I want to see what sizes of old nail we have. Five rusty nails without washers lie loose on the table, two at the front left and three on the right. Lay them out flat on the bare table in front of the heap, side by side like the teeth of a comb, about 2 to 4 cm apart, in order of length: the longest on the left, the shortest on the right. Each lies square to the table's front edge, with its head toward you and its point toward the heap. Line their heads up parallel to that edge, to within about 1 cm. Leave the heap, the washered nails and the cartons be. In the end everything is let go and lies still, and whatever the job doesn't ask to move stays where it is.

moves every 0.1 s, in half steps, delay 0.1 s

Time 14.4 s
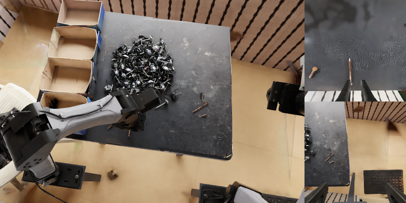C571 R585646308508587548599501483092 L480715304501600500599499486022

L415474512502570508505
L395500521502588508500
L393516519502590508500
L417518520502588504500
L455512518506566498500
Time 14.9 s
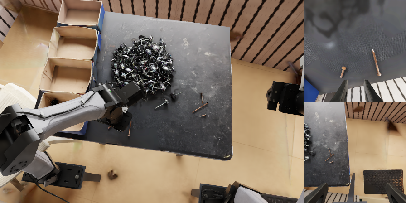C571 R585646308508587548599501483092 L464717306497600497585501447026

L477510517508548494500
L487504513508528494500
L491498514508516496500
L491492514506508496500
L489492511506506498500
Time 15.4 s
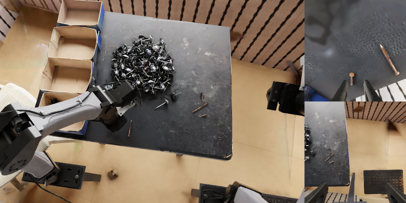C571 R585646308508587548599501483092 L463720307498600498573500432026

L488492507
L486490505
L486490505
L484490505
L486490505
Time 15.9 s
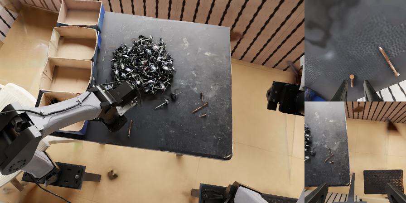C571 R585646308508587548599501483092 L462721307499600499572500431026

L490490505
L494494504
L494498500
L494500500
L494500498
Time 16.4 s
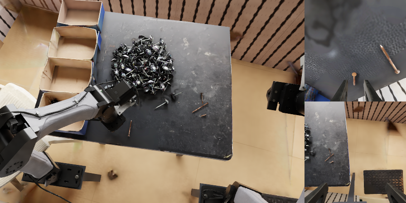C571 R585646308508587548599501483092 L462720308500600500571500430027

L494500500
L494500498
L496500498
L496500498
L496500498
L496500498
hold
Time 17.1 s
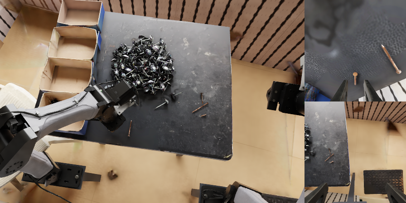C571 R585646308508587548599501483092 L461720308499600500572501430026

hold
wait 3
L498504496498500502500
L494510494
L489518489494502506500
L487524487492502508500
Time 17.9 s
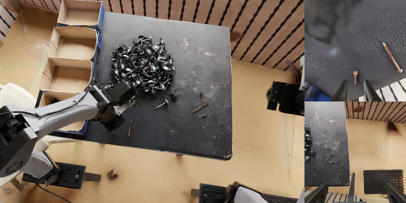C571 R585646308508587548599501483092 L460720307498600499572501430027

L490524492492502508500
L491530490492502510500
L491530490490502509500
L491530490492502510500
L492524492492502508500
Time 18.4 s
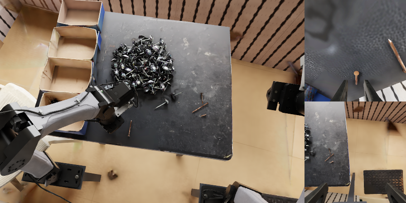C571 R585646308508587548599501483092 L459722306496600497572501430027

L494520492494502506500
L496518494494502506500
L496518494494502506500
L496518494494502506500
L496518494494502506500
L498514496
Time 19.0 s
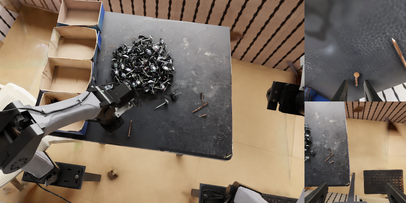C571 R585646308508587548599501483092 L458724305493600495571501430027

L500506498
hold
hold
L502502498500500500474
L502502498500500500474
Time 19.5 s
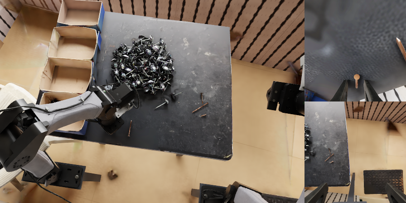C571 R585646308508587548599501483092 L458724305493600494571501430009

L500502500500500500491
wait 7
L500494500
L500486500
L502462500
L502436500
L504412502
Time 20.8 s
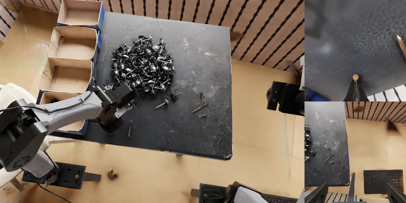C571 R585646308508587548599501483092 L457723304491599492571501430002

L510394506504504496499
L514404501504520494499
L518422495502536496499
L527448489502566500499
L541460488502592500499
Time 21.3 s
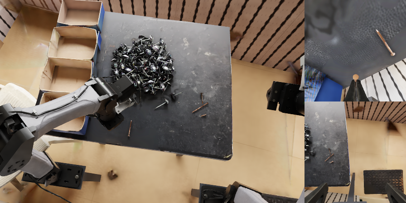C571 R585646308508587548599501483092 L460711305491599494561501421002

L555470489502618500499
L561480489502636502499
L565484489504646504499
L567484491504652502499
L570484494506654502499
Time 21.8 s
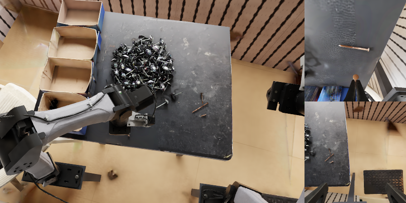C571 R585646308508587548599501483092 L471710301488599502485500401002

L572486496506656500499
L578494496506658496499
L586502498506658492499
L590510503507648488499
L590518503509640486499
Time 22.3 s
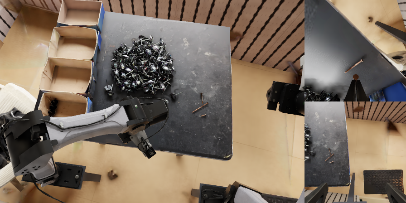C571 R585646308508587548599501483092 L480712298491599509411496455002

L580520504507614486499
L568524503507592486499
L548526500504562490499
L534526500504540490499
L528518499504524490499
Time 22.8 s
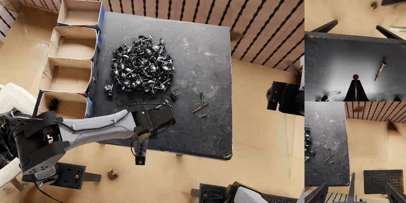C571 R585646308508587548599501483092 L488718299500599512400499506002

L524512499503514490499
L524506499502508492499
L522502499502506492499
L518500497502504492499
L518498497502504492499
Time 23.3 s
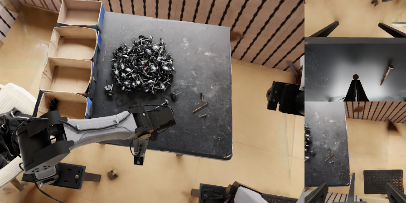C571 R585646308508587548599501483092 L489720299502599513401500510002

L516496497500504494499
L518494497500504494499
L516494499500502494499
L514494499
L510496501
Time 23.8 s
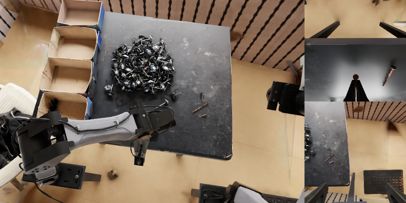C571 R585646308508587548599501483092 L490720299503599514401502512002

L508496500
L506496498
L504496498
L504496498
L504496498
L504496498
L504496500
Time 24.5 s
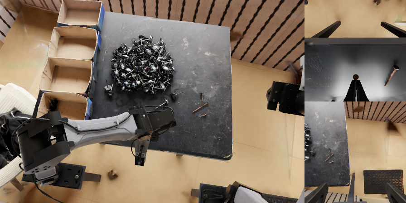C571 R585646308508587548599501483092 L491720299504599513401502512002

L504496500
L504496500
hold
hold
hold
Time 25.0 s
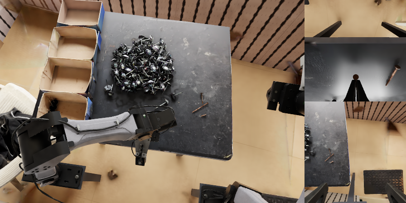C571 R585646308508587548599501483092 L491720299505599513401503512002

hold
L498504500
L496508498500500502499
L494514498500500506499
L494520496500500506499
L492524498500500508499
L490524497498500508499
L490522499500500508499
L492518502500498506499
L492514502
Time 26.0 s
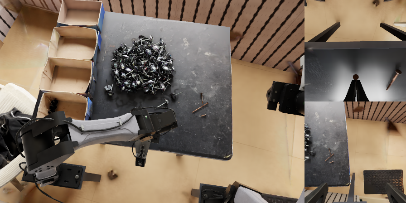C571 R585646308508587548599501483092 L491722298502599512401501512002

L494512502
L494510502
L494510502
L494510502
L494510502
L496506502
L496504502
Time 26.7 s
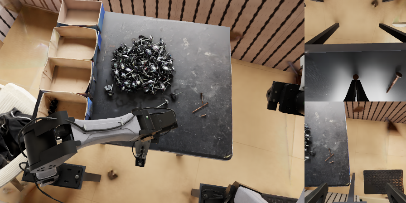C571 R585646308508587548599501483092 L490724298501599512401499512002

L498502502
L498502502
hold
hold
L498500502500500500516
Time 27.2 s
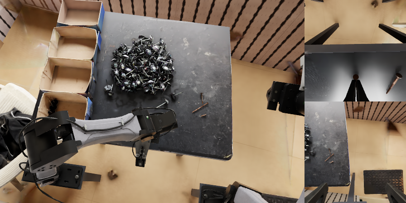C571 R585646308508587548599501483092 L490724298501599512401499512002

L498500502500502500516
L498500500500502500511
hold
hold
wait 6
R494510502498492500460 L498492500
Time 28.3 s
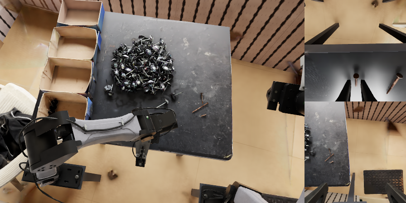C571 R585646308508587548599501483092 L490724298501599512401499512017

R488518505496482500460 L498484500
R471546513490458499460 L500458500
R457570520486436499474 L498434500
R434598529480404497485 L498410502500498500500
R418614540476378493500 L498392502500494498500
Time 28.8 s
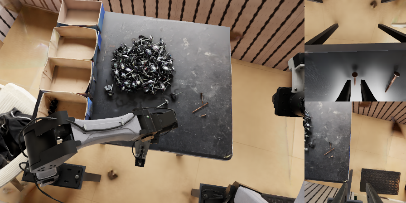C571 R581656309498591541600499507028 L491721298500599512401499512017

R408624545477360489500 L478398505498478500500
R406626543481350485500 L458414506494460504500
R406624539485348479500 L425430512488428503540
R408620537489346477500 L407436521484402501540
R414616536495346472500 L391434525482376497540
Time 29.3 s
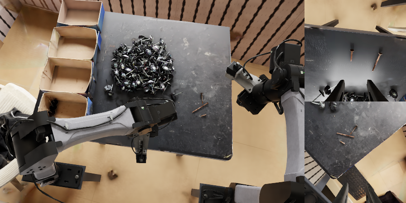C571 R563680318481597513556500583028 L485708302499599511401500487056

R422616534500348468500 L379438518478358493536
R434612529504360466500 L371444510474348491525
R442608529508370468500 L372446506475344487508
R461602524507394472500 L378446506477344481500
R473596521509414478500 L384446506481344479500
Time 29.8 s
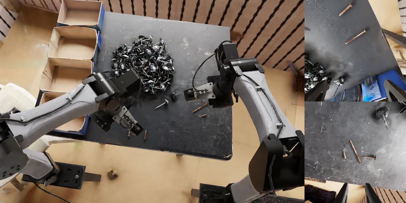C571 R547701325492600503473495596028 L462698311502600504451504413092

R489586513505442484500 L388448506485344475500
R498580506503464488500 L394450507489346473500
R502564502500480492500 L393450509493346474500
R502552496498488494500 L397450513497346474500
R500536492496492496500 L401452515501348474500
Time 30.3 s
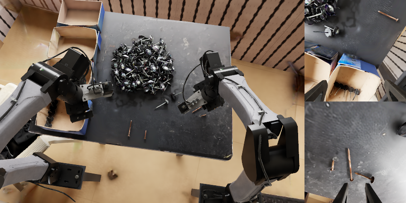C571 R545714328496600507452492587028 L439689318510599512546506411092

R501528488494492496500 L403454515505352476500
R503522484492494496500 L415460514507368480500
R503520480490494496500 L425464514509384484500
R503520476490496496500 L445472509508414490500
R503522476488496493500 L460474508508436494500
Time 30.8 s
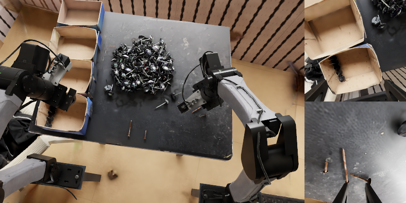C571 R545715329496600509451490586028 L422683323506597524595501470092

R503518478490496496500 L476476505508460496500
R503510486492498496500 L484478503508474498500
R503502488 L490478501508484498500
R502500492 L492478502508488498500
R502500492 L494478502508490498500
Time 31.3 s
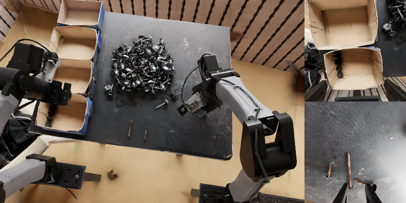C571 R545717328497600506449494586028 L420683323503597524599501483092

R502500492 L494478502508490498500
R500500496 L494480502506492498500
R500498498 L496486502504496500500
L498490504
L500494502
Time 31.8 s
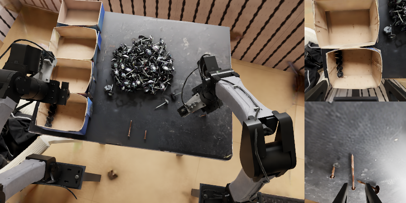C571 R545718326498600504449496586028 L419681323503596527599501488092

L502496502
hold
hold
hold
R500498504
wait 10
R498504500
R498508498
R496516494496500500500
R496524492
R497526490494500500500
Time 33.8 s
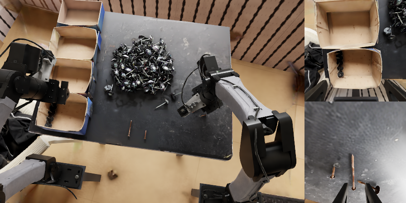C571 R545719326498600502449497586028 L419680324503596528599501488092

R498524492494500500500
R498522492
R498520492
R498516494498500500500
R498516494
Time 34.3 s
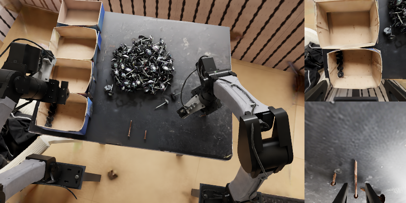C571 R545721325499600500449500586028 L419680324503596528599501488092

R498516494
R498514494
R498512496
R498512496
R498512494
